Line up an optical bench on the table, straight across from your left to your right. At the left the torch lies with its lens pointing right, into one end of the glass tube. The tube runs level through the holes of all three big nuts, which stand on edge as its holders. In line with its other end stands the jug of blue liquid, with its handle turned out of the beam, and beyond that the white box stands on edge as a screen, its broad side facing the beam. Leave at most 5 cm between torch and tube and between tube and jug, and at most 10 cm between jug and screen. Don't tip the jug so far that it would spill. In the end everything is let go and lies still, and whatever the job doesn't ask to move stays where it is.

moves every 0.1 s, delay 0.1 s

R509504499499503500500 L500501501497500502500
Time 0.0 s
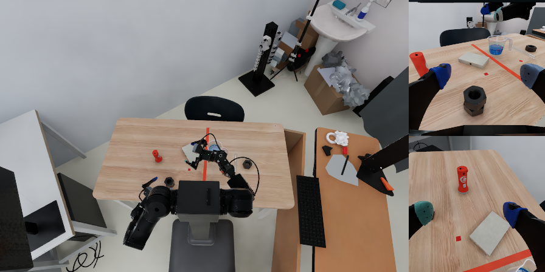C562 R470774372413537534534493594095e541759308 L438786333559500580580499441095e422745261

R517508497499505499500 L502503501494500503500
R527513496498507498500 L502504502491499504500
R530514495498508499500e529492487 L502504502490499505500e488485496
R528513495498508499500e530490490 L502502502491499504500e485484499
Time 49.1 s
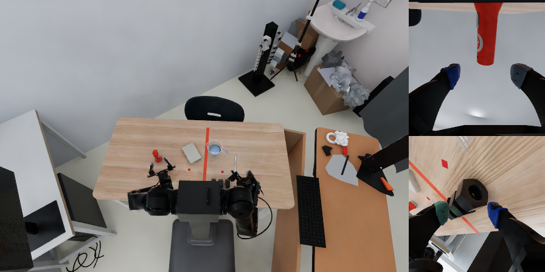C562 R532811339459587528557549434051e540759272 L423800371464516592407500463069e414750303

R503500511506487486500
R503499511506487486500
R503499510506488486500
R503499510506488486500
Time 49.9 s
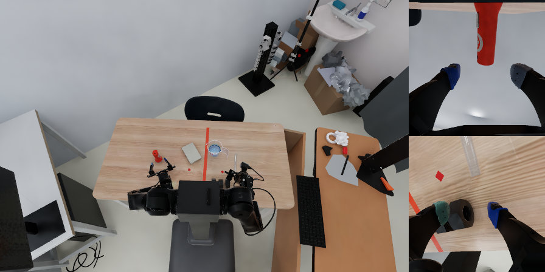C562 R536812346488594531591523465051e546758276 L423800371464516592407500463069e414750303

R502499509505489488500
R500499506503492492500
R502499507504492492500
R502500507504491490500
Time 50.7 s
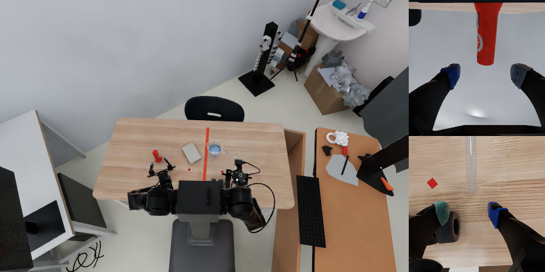C562 R538812351503592538599502486051e549758279 L423800371464516592407500463069e414750303

hold
hold
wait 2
R500506502
R501511504
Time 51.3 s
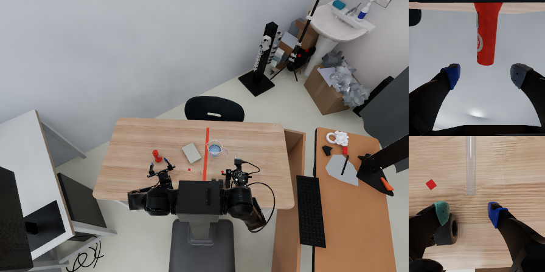C562 R539812351505592539599500488051e549758280 L423800371464516592407500463069e414750303

R500516506
R498518507
R498516506499501500500
R498513504
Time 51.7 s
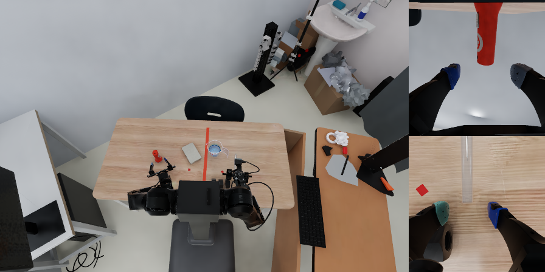C562 R540818354505592538599499488051e548759282 L423800371464516592407500463069e414750303

R498510504
R498509503
R498507503
R497507503
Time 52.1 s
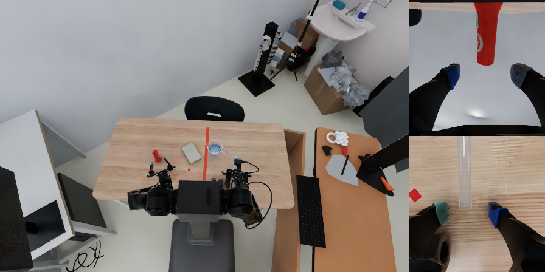C562 R540822355506592538599499487051e546760285 L423800371464516592407500463069e414750303

R497507503
R497507503
R498505502
R498502501500500501460
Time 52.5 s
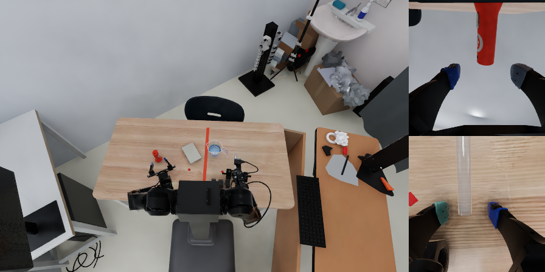C562 R540824356506592538599499487051e546761286 L423800371464516592407500463069e414750303

R497500501500500501460
R497500501500500501463
R497500501500500501482
R497500500500500500482
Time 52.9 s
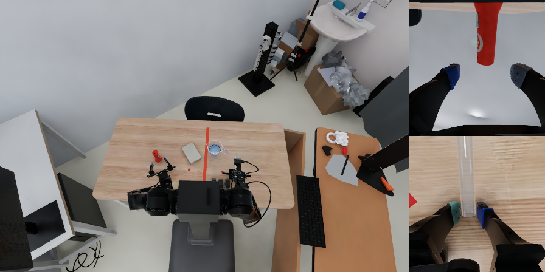C562 R540824356506592538599499487018e545761286 L423800371464516592407500463069e414750303

R498500500500500500483
hold
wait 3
R500496500
R501492499500498500490
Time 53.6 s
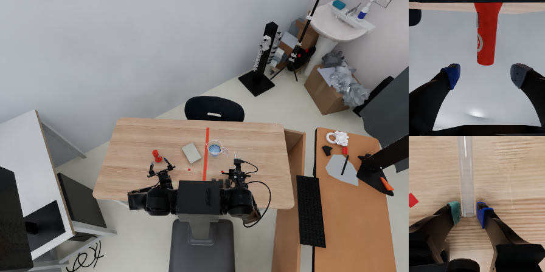C562 R540824356505592538599499487018e546761286 L423800371464516592407500463069e414750303

R505489498501494499490
R510490496501491499490
R515493493501486498490
R517494492502483497490
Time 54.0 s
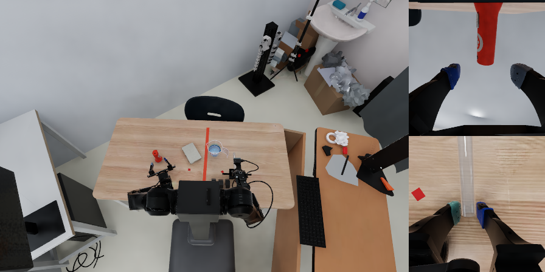C562 R540821356501592539600500498018e549759285 L423800371464516592407500463069e414750303

R519496491502482497490
R518497491502481498490
R519497491501481497490
R520498491501481497490
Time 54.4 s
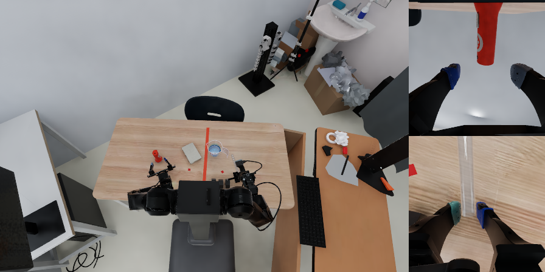C562 R546819352491591541596497528018e558753282 L423800371464516592407500463069e414750303

R520499491501481497490
R520500490501482497490
R519500489501481497490
R520500489501481496490
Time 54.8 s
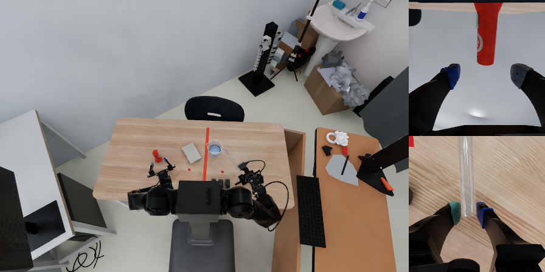C562 R551818350483590541586494550018e564748282 L423800371464516592407500463069e414750303

R520501489501481496490
R519501489501481497490
R520501490500481497490
R521500492501482497490e515482513
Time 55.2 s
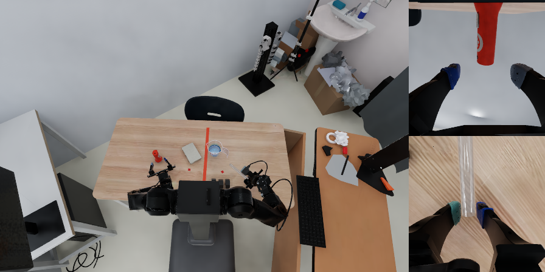C562 R557818345474590535566490575018e570742284 L423800371464516592407500463069e414750303

R520500493501482497490e514482514
R521501490501480496490
R520500491501481497490
R521501491501482497490
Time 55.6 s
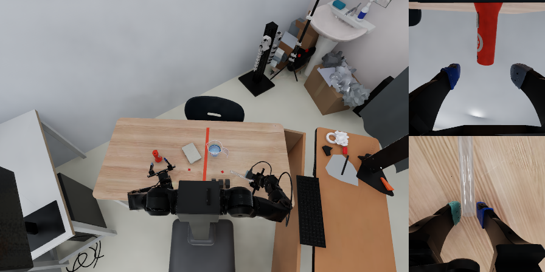C562 R563818342467590529542486590018e573738288 L423800371464516592407500463069e414750303

R520500493501482497490
R519500494501484497490
R515499497502490498490
R512500496501491498490e503493509
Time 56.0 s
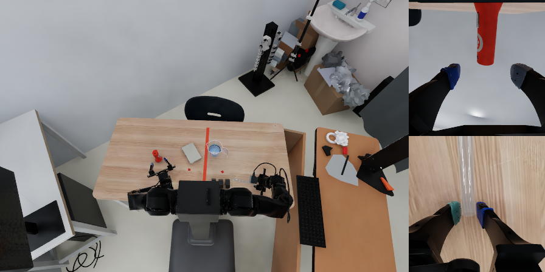C562 R567819339463590523522484596018e574737292 L423800371464516592407500463069e414750303

R510501495501489497490e503494510
R506501496501491497490
R500501498501494498490
R499500499500497499490
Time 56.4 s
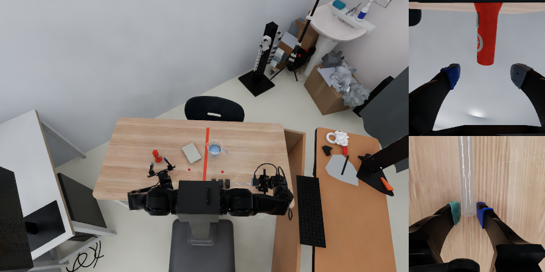C562 R569820337463591519509483598018e574735294 L423800371464516592407500463069e414750303

R497500500
R496500501
R497500500
hold
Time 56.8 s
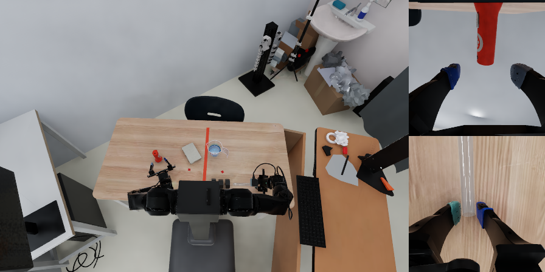C562 R568820338463591519506482598018e574735294 L423800371464516592407500463069e414750303

hold
hold
hold
hold
hold
